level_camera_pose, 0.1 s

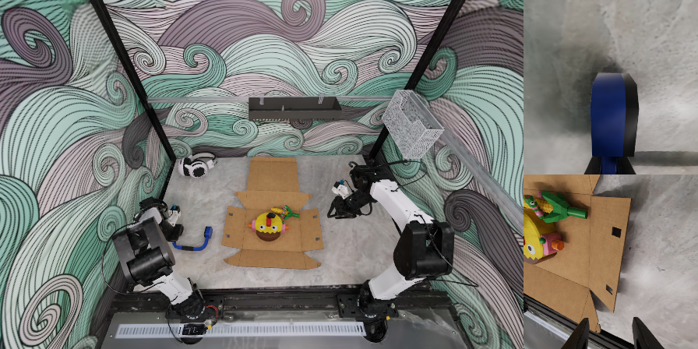R 279 750 419, -44 90 1, 90 44 7, 36. L -380 864 379, 2 99 12, 100 -1 -7, 10. Camera 890, -1 76 65, 100 1 0
R570687355456590501590544507036 L405716345502599512600499493010

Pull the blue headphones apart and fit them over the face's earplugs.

R561686353465593506594535498038 L405716345503599512600498494000
